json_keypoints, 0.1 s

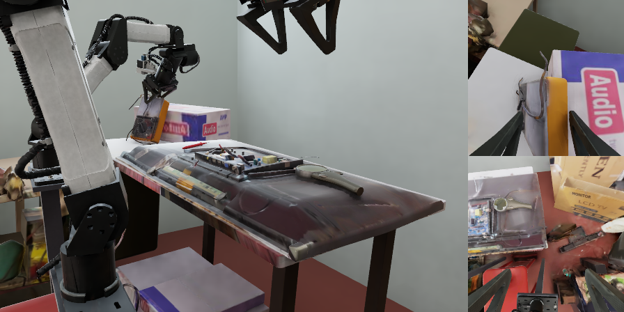R 280 -352 307, 49 1 -87, 2 -100 0, 94. L 377 617 142, -22 58 -79, 87 49 11, 60. Camera -66 -819 296, 45 86 -24, 88 -47 0
{"right": {"points": [221.7, -353.1, 411.9, 279.1, -295.4, 306.9, 281.3, -409.4, 307.3]}, "left": {"points": [403.9, 548.0, 236.4, 412.0, 636.6, 146.5, 342.4, 597.6, 137.6]}}

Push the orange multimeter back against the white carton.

{"right": {"points": [221.6, -353.1, 411.9, 279.0, -295.3, 306.9, 281.2, -409.3, 307.3]}, "left": {"points": [409.8, 549.9, 225.7, 421.3, 636.9, 134.3, 350.5, 597.8, 124.4]}}
